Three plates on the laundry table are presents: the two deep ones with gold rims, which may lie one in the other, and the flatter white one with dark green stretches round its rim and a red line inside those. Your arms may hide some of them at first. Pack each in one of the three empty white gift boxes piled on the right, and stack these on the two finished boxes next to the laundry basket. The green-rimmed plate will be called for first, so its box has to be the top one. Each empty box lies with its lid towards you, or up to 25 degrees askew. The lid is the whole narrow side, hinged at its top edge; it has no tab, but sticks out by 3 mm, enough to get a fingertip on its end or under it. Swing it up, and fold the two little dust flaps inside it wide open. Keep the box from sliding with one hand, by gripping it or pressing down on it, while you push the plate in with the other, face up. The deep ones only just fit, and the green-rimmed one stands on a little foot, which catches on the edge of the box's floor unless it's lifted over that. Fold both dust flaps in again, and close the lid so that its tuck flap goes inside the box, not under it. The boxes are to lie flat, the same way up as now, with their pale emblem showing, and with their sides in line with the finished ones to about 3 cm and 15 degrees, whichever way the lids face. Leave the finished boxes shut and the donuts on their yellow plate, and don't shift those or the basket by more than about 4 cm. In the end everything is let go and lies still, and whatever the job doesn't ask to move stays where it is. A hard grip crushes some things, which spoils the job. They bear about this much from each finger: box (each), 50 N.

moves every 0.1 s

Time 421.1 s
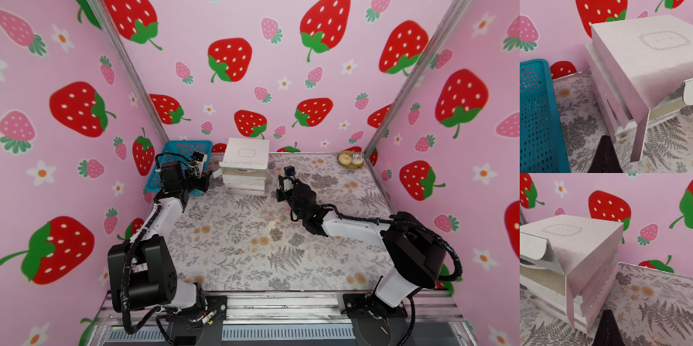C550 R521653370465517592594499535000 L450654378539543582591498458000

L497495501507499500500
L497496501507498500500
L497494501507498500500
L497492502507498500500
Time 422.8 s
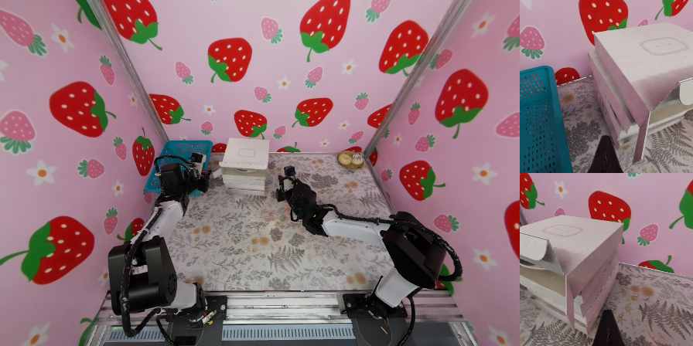C550 R521653370465517592594499535000 L449653378538538585591501459000

R489500502500501499500 L506499497499497501500
R484500497 L512499491
R483502491 L517500487
R482504485 L519502484
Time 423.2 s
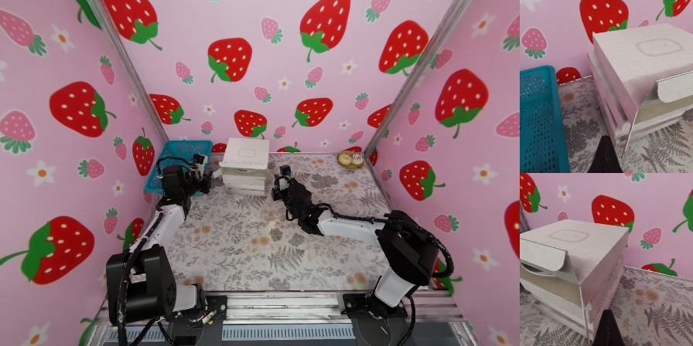C550 R516652370465515593594499535000 L452652375535538586592502461000

R483505485 L518503484
R482505489 L519502488500499499500
R480506492497501499500 L521502491
R480510497497501499500 L522505498
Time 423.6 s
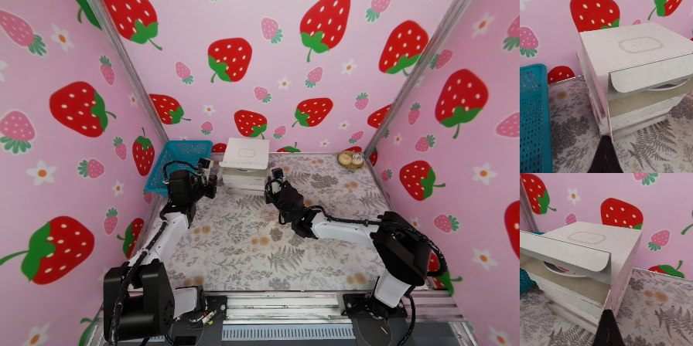C550 R509651367465514593593499536000 L458652370535537586592502461000

R481515501497500499500 L522506503
R484516506497500498500 L519507507
R487514509497500498500 L517506510499499499500
R490508510497500499500 L512506514
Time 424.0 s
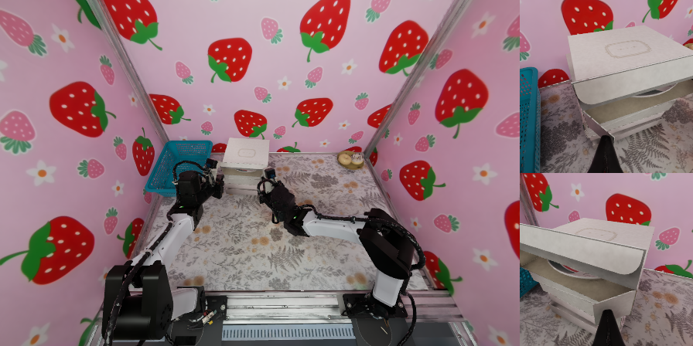C550 R503654369464515592593499536000 L464653371536537586592502461000

R493505511 L510507517498500499500
R496506511497500499500 L508503519
R498508512497499498500 L508496521
R501510512497499498500 L507492521
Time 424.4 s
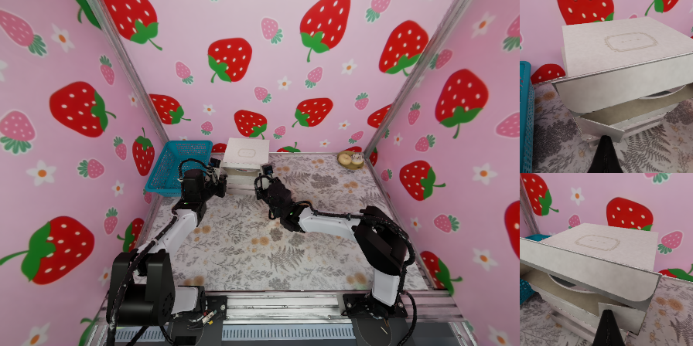C550 R502652373465514593594500535000 L465656374535539585592500462000

R502510511497499497500 L506492520
R502509507497500498500 L504499514499500500500
R501508504497500498500 L503504509497500501500
R503507491497500498500 L504503492492499502500
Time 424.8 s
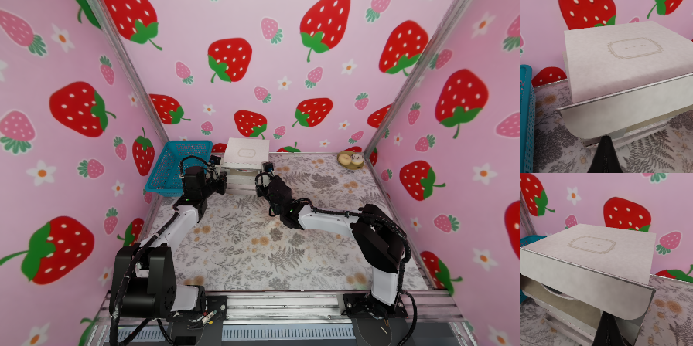C550 R502652375466514593594500535000 L465655376535540585593500462000

R506506480497500498500 L506502476487498504500
R509505470497500498500 L507498462484498505500
R510502472 L505493469489498504500
R510491470 L505484475489498504500
